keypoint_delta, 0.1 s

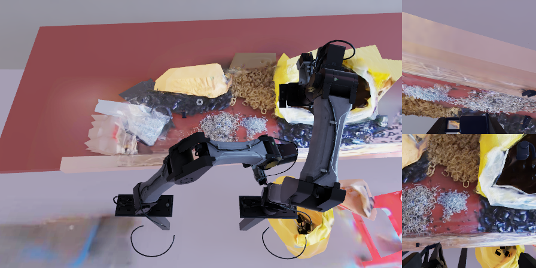R 293 634 451, 2 88 48, 100 -1 -1, 92. L 178 874 374, -9 84 53, -94 10 -32, 41. Camera 939, 0 89 46, 100 0 0

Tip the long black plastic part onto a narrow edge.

R500500500 L495525496484488508479504497
